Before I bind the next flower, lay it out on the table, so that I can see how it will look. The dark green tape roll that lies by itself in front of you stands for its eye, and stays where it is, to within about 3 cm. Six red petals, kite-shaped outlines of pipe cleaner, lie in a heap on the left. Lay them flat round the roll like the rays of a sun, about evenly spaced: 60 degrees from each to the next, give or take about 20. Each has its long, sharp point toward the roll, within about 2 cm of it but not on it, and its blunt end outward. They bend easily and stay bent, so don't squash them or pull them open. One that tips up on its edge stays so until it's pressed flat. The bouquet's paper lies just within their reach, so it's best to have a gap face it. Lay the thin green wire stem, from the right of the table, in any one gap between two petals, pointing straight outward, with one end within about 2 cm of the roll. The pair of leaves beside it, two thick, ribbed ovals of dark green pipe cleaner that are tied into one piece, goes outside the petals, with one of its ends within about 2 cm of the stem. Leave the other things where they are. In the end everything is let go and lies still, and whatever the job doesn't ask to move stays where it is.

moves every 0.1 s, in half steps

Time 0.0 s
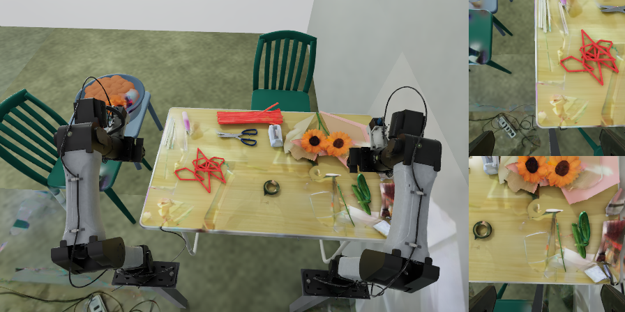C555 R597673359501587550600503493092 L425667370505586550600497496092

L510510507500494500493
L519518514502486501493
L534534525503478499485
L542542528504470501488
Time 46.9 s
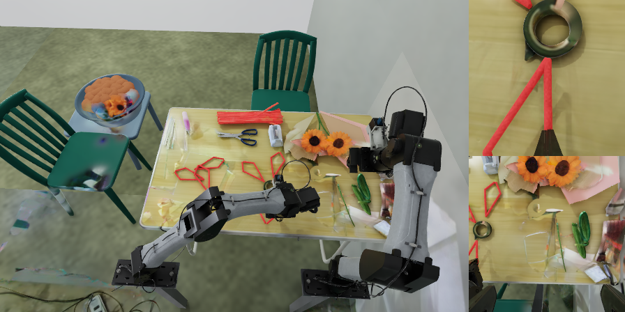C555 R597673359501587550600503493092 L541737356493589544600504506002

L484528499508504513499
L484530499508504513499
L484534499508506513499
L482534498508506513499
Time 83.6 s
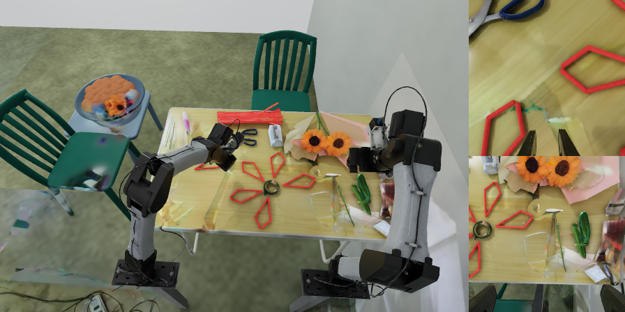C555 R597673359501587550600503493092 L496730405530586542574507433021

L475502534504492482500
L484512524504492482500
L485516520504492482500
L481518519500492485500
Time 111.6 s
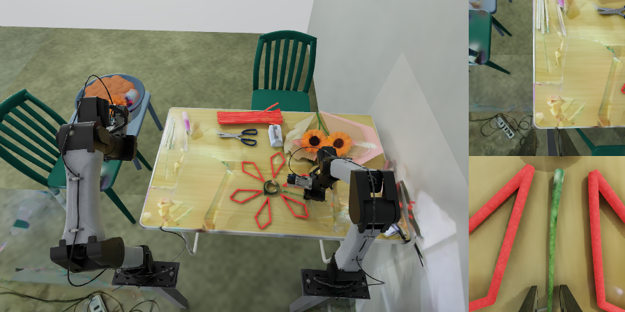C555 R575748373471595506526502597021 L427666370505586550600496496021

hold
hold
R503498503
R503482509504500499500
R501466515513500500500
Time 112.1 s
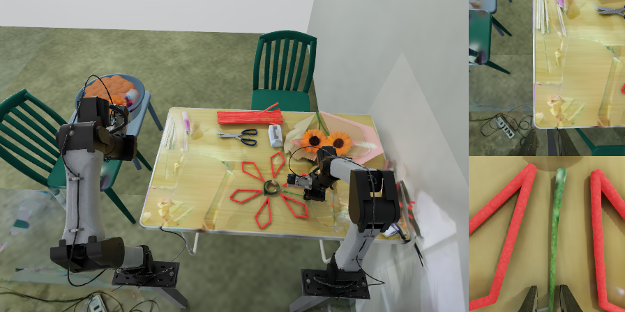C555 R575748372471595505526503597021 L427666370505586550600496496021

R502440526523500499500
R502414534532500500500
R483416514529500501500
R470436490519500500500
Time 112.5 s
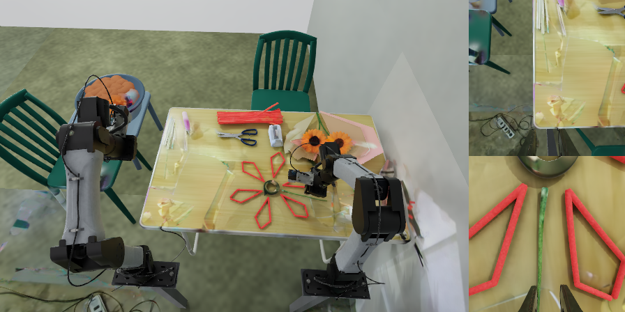C555 R574739375470594515524492597021 L427666370505586550600496496021

R469462480511502499500
R477486467499508491486
R484498464490512484486
R489500467492512481494
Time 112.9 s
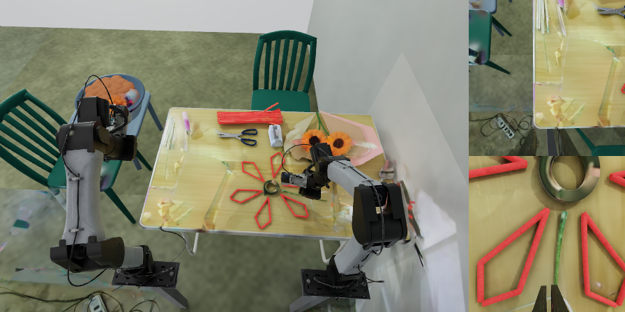C555 R568737371473596512522494597006 L427666370505586550600496496021

R495498475495512482500
R502496482497514482500
R505494485499512485500
R507498490497512482495
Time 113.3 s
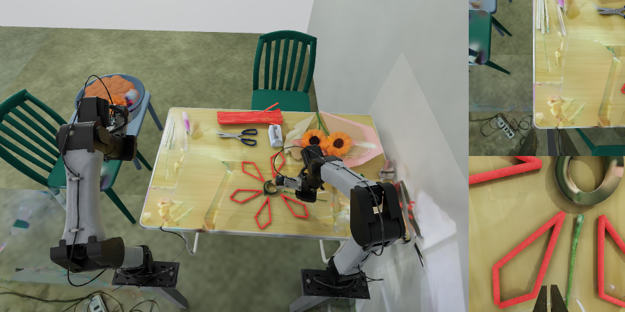C555 R566737367480598509524496597003 L427666370505586550600496496021

R509502492495512477495
R509504497491512474500
R509506505493512475500
R511500512500512481500
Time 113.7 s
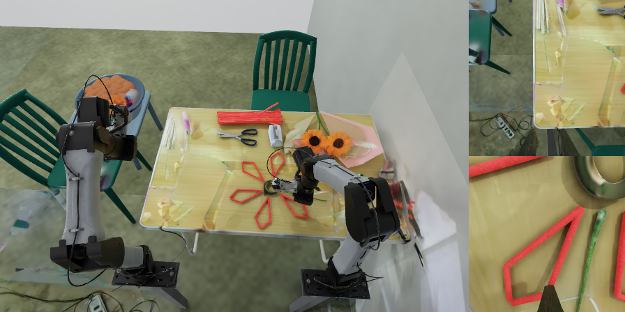C555 R566739364490600501526501596000 L427666370505586550600496496021

R512494514504510489500
R510490514507508492500
R508490513506506494500
R507490511506506495500
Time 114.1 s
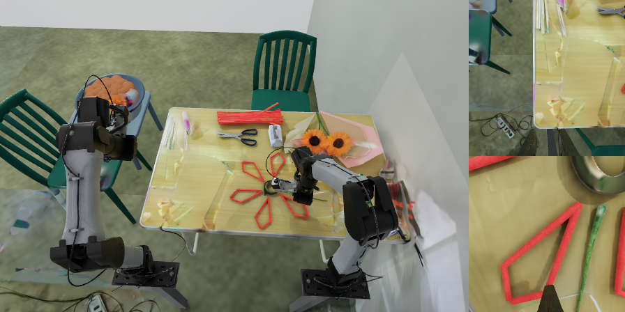C555 R567739364493600501528501596000 L427666370505586550600496496021

R507490513506504495500
R505492510505504497500
R502494507
R501496503
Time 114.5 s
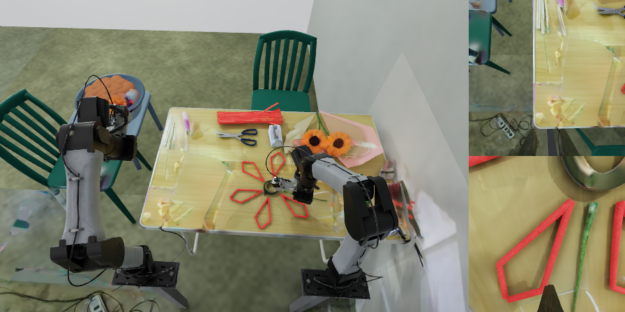C555 R567739365495600503530499595000 L427666370505586550600496496021

R501496503
R499496502
R499496502
R499496502
R500496500
R499496502
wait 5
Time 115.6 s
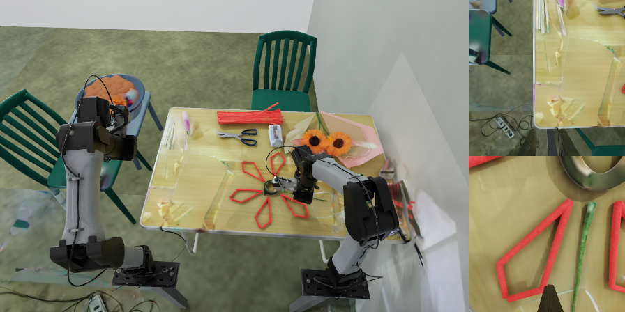C555 R567738365495600503530499595000 L427666370505586550600496496021

hold
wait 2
R502512494489500496500
R506524489477500493500
R507536492479500493500
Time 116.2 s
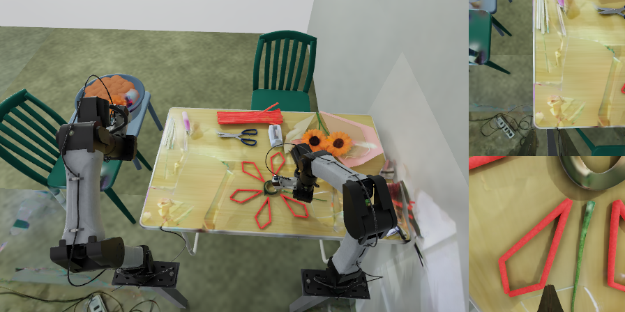C555 R567738365496600499530502595000 L427666370505586550600496496021

R507548492485500495500
R509550492489500496500
R511556493490500499500
R510552488490498499500
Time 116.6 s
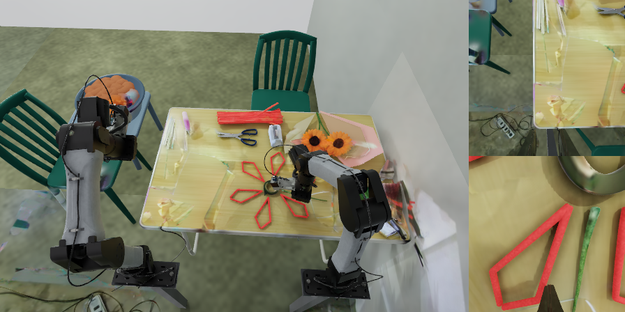C555 R567742367496600498530503595000 L427666370505586550600496496021

R512544481488498498500
R512536475489498496500
R510534476489498496500
R510518482494500498500
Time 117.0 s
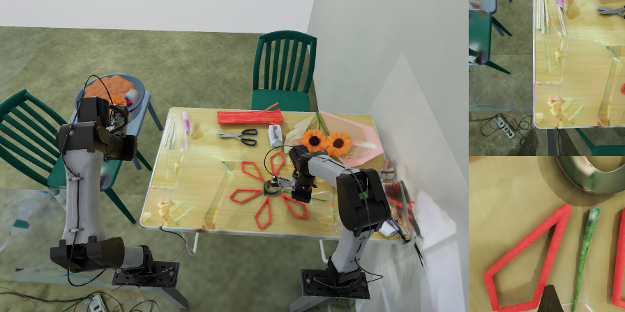C555 R567743367496600498530503595000 L427666370505586550600496496021

R508502488500500500500
R504480499508500502500
R501458509517500505500
R502462507515498505500
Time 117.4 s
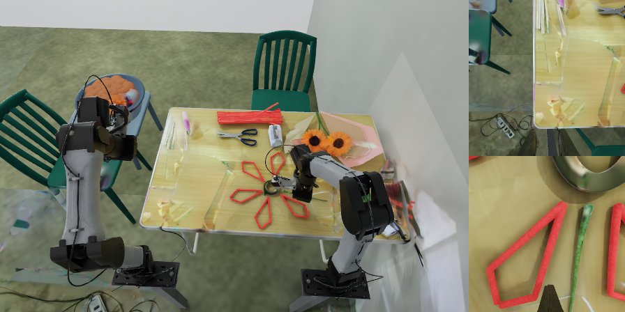C555 R567739368495600503530499595000 L427666370505586550600496496021

R504480501508498502500
R504502493
R504506493
R504506493
R504506493
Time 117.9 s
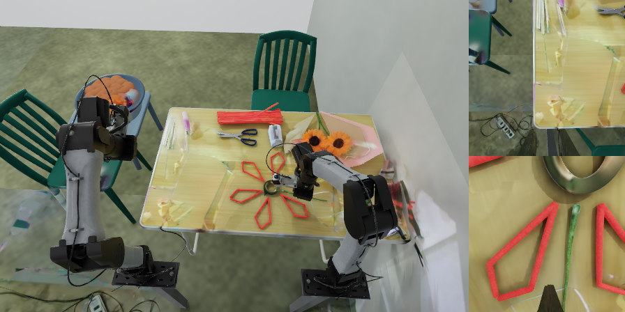C555 R568737368495600505530497595000 L427666370505586550600496496021

R504506493
R502504494
hold
hold
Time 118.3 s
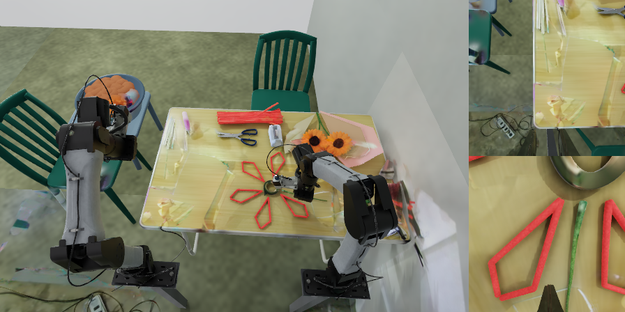C555 R568738367495600504529498596000 L427666370505586550600496496021

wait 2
R504500487500494500514
R511500472498486499512
R520500452496478499524
R523500447496474499517
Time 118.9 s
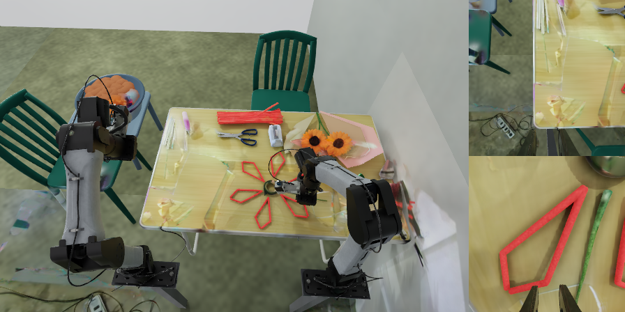C555 R570739362495600502523499597024 L427666370505586550600496496021

R523502448494474498508
R514500469496482499500
R509512478496482499500
R507520479494482498500
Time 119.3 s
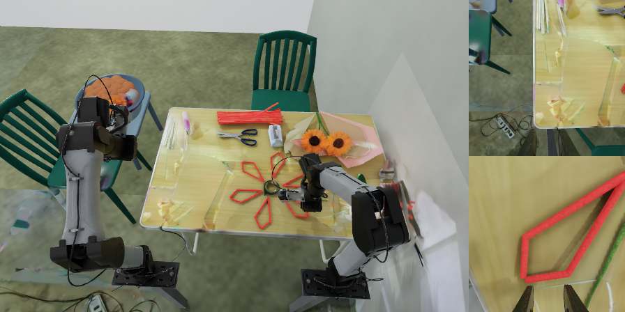C555 R573740357496600500513501599028 L427666370505586550600496496021

R505520483494484498500
R502518492496490499500
R503520499498494499500
R503522497
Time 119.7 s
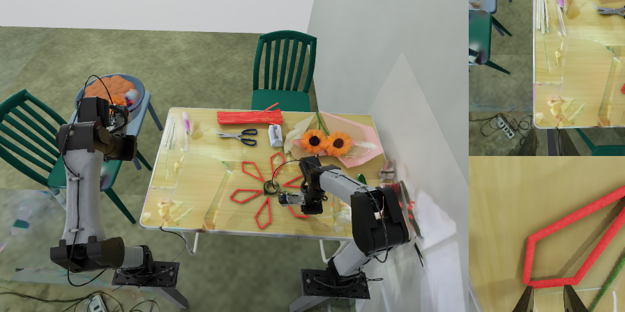C555 R573742357496600500508500600028 L427666370505586550600496496021

R502526492
R502528492
R502526492494500498500
R502522492494500498500
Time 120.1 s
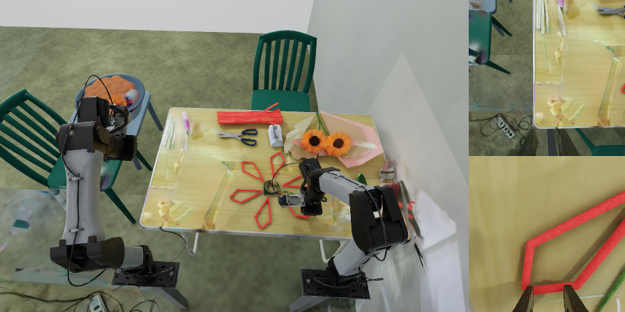C555 R573744357496600501508499600028 L427666370505586550600496496021

R502520492494500498500
R502518492492500498500
R502516492492500498500
R502512494494500498500
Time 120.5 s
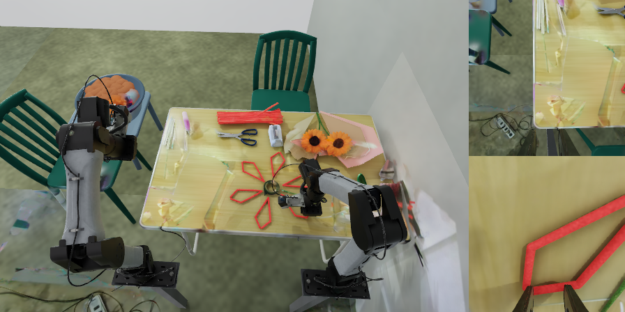C555 R573745356496600500508500600028 L427666370505586550600496496021

R502510494
R502510494
R502512494
R502510494
R501506496
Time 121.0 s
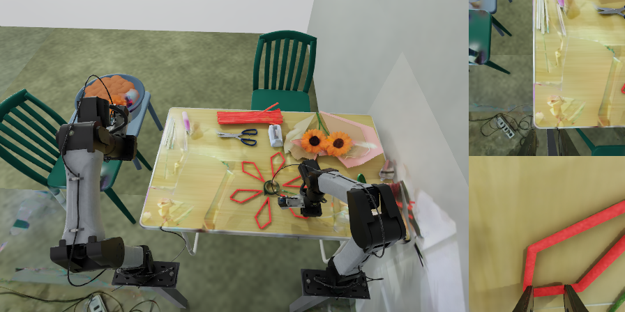C555 R574746356496600499508502600028 L427666370505586550600496496021

hold
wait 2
R500488500
R500476500
R499454504
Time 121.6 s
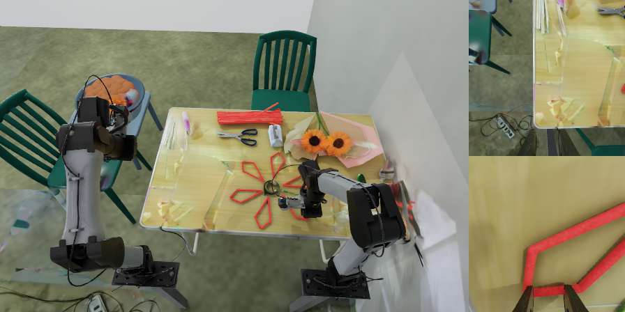C555 R574746354497600495508505600028 L427666370505586550600496496021

R498430512
R506412535511500504500
R515408551516500503500
R533418555515510505505
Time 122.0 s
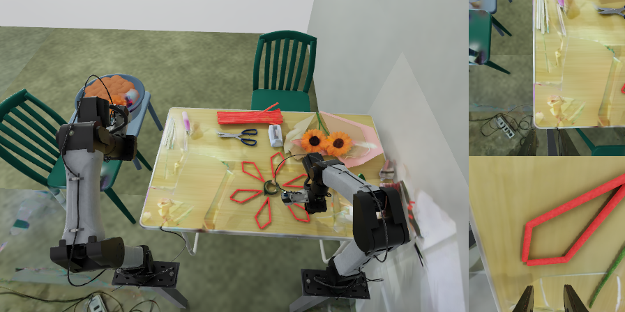C555 R577736355497600494510506599029 L427666370505586550600496496021

R542428551513518506505
R552436548513530511511
R554442547515538513508
R556452543516544516511
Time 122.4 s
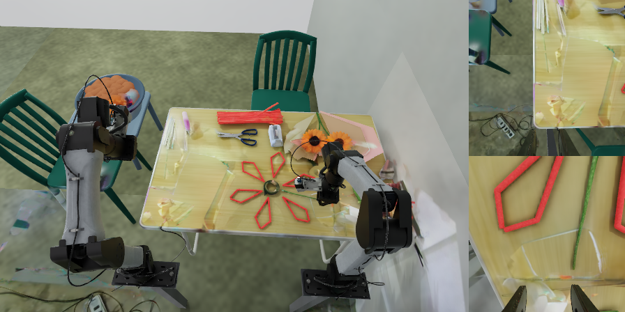C555 R587729361494600499527503596042 L427666370505586550600496496021

R554458542515548517508
R556464541515550517512
R558468542516550516509
R559474540514552515512
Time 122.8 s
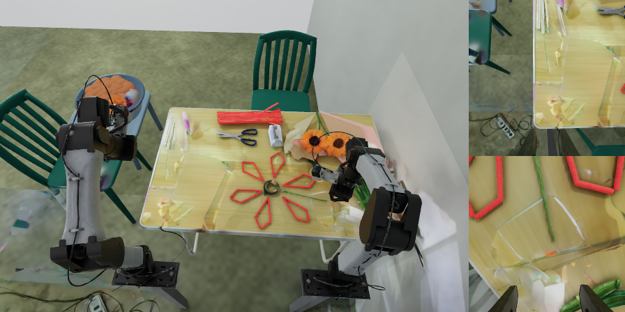C555 R598726364489599506551501586057 L427666370505586550600496496021

R560476542516552516508
R563474547519554514511
R563474547519554512508
R563472547519554512512
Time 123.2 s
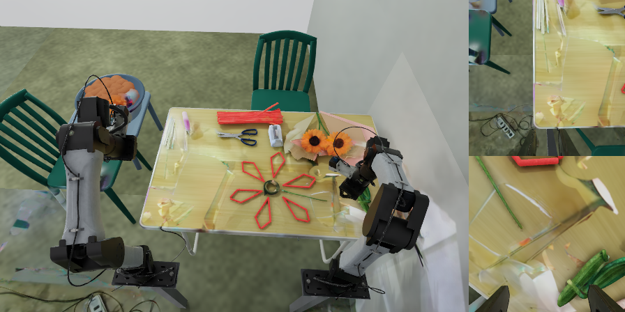C555 R609726367487598516573498568072 L427666370505586550600496496021

R565474548520554510509
R566476548520554509506
R567476547520554509500
R568484545520554509500
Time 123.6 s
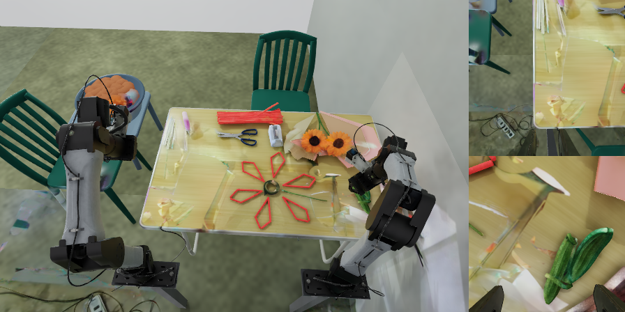C555 R620726372491596526589495546080 L427666370505586550600496496021

R566488542520552509500
R544488533517540507500
R533496527515534507500
R525502527515530505500
